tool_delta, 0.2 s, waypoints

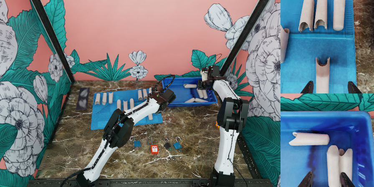R 434 796 726, 2 80 59, 100 -2 0, 39. L 90 810 555, -11 83 55, 99 5 13, 49. Camera 891, 1 77 64, 100 -1 0

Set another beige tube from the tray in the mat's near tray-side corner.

R497507516502498498499 L485497510505498504501
